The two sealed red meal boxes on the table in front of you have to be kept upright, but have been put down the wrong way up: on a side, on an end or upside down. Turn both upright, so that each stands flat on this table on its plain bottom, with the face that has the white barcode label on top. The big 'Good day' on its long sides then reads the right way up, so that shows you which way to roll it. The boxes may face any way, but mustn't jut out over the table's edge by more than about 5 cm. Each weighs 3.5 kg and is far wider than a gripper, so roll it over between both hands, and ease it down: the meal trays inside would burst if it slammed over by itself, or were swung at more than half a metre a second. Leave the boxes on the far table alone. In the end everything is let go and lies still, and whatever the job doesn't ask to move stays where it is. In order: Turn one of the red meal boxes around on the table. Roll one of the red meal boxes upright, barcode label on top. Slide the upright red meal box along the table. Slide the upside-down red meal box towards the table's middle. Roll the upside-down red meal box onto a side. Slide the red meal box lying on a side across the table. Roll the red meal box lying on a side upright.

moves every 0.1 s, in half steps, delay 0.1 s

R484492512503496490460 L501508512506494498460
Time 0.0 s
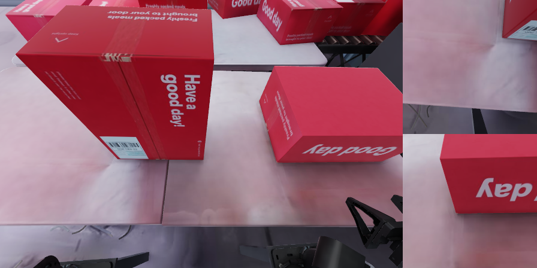C557 R585581267495553585600501505095 L404562275496590544600501509095

R470484526505492481460 L503516520512490496460
R428474554510480470460 L509528544526482495460
R395466577513470462460 L512530561542474495460
R370462593518458468460 L514524573555470496460
R358456600523448474474 L510514581566464497473
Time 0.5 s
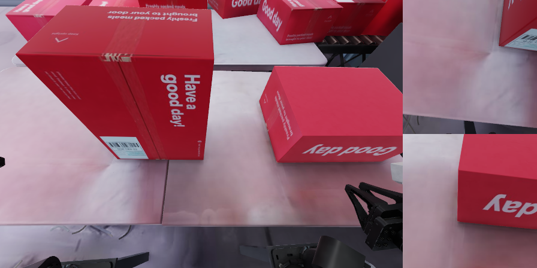C557 R575579274497553585598484513017 L407571279496586550599497514019

R360452606529440482491 L508498585572462495490
R351446611533426484500 L509490584578462493500
R350448619537416482500 L508478579581460487500
R356448624539410482500 L512472574585458482500
R364450628545404480500 L514462567585456472500
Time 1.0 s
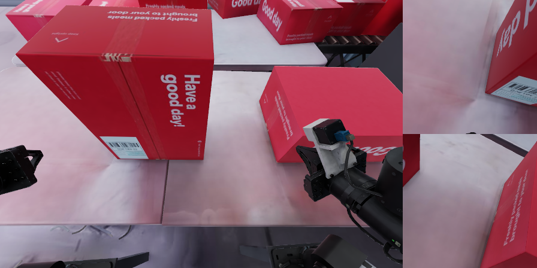C557 R552578296479550584585467541000 L414581289489564576596487526000

R367448629551400481500 L517458558584456465500
R377444628558398483500 L517458548581454455500
R382432629563400487500 L519458538578454447500
R395418632574404494500 L519460528575452440500
R402414632579408497500 L518464519571452435500
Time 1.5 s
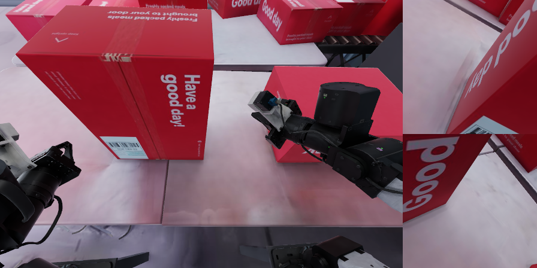C557 R533583325445546569550452572000 L423584297483534592585458531000

R411430627580414499500 L517474512564452430500
R418442622580420499500 L516480508559454426500
R420452615581426500500 L515480503560452423500
R425460612584430501500 L514484502558452422500
R428470599586434504500 L510488503558450425500
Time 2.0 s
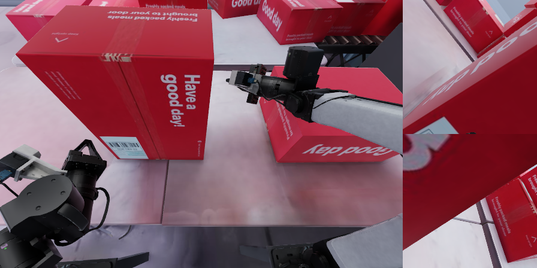C557 R518580355417524550516424563000 L432587300471515594558424530000

R431482591588436503500 L506488505558448425500
R439488568584442503500 L499488506556450431500
R446492547576448504500 L498484507554452436500
R459490519561460503500 L495476506547462446500
R472488504545470503500 L495476504538472458500
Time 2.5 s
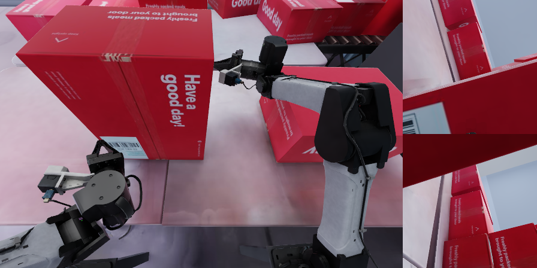C557 R506582376404503527503403524000 L435591303449505586524405519000

R484488492528480501500 L494482499526482472500
R489488489516486501500 L496486498517488482500
R491496489507492499500 L499488498510494490500
R492502493503494500500 L500490500506496495500
R494502495 L503492500505498496500
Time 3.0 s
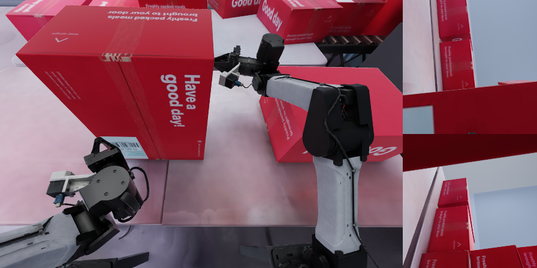C557 R505580376402499518503400509000 L434589303442502581509401508000

R494504495 L503496500
R492504496
R492506496
R492506496
R492506496
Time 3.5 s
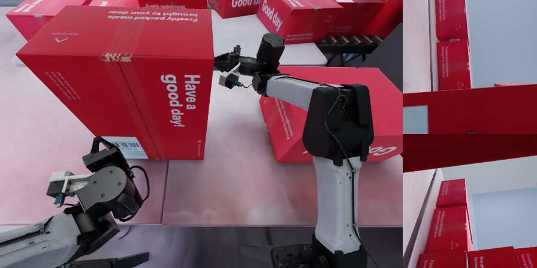C557 R505579376402498518503400508000 L434588303441501581507400506000

R492506496
R492506496
R493506498
R494506499
R497504500
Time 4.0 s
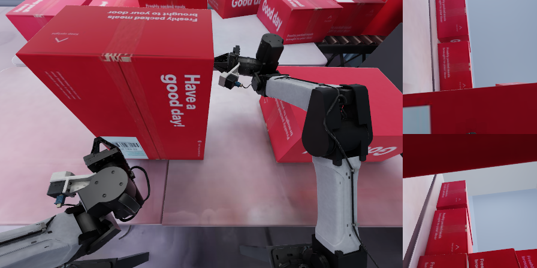C557 R504580376401498517503400508000 L434588303441501581508401507000

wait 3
L504500505
L510500510
L509500518
L505500526
L501500527500500497500
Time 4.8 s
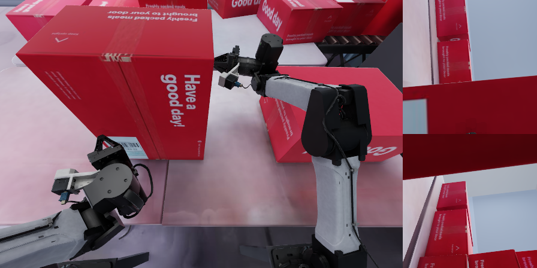C557 R504580376401498516503400508000 L436588305441501581508401507000

L500498526502502496500
L502498522502506496500
L508504519500510500500
L512502521500514500500
L516498523500516497500
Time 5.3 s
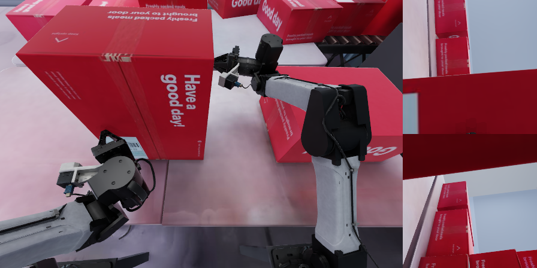C557 R504580376401499516503400509000 L437588308442501582507400506000

L509496528502514496500
L506496531504512495500
L500494548505514494500
L493494563507514492500
L487494578505518494500
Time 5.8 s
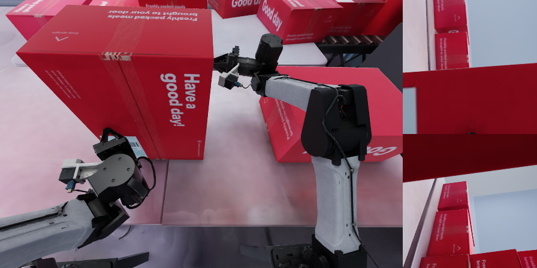C557 R504580376401499516503400509000 L437588311444501583506400505000

L491494583505522496500
L498494585503526498500
L503494589502530499500
L507492591500534500500
L514492593500538500500
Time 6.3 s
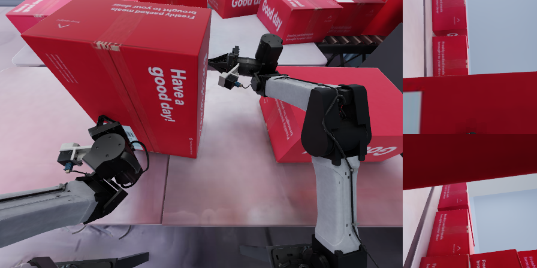C557 R504580376401499516503400509000 L431588322443501582504400504000

L519492597498542501500
L526492599498544501500
L533492601500548503500
L540492601500550503500
L547492600500554503500
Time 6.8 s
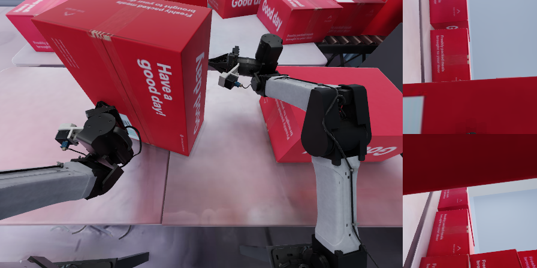C557 R504580376401499516503400509000 L426588335448502586505400506000

L553494601500556503500
L560494600501558504500
L563494598501560504500
L571494594502562506500
L578496594502562506500
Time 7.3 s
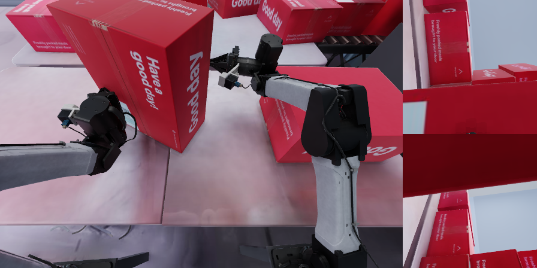C557 R504580376401499516503400509000 L423589350458502591508401506000

L584496592503562508500
L591498589503564508500
L592498570503560508500
L593498555502556506500
L580498534501546504500
